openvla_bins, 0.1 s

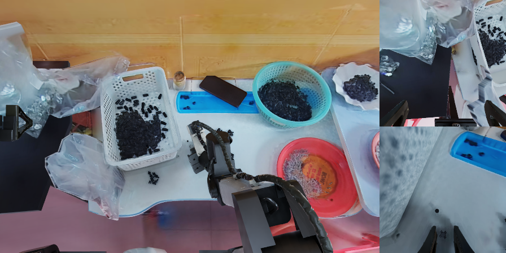R 18 63 771, -37 -30 88, 87 -43 22, 24. L -374 -8 489, -1 1 100, 100 1 0, 93. Camera 728, 0 -46 -89

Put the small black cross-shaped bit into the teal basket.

128 127 128 129 127 128 65 128 128 128 128 128 128 255
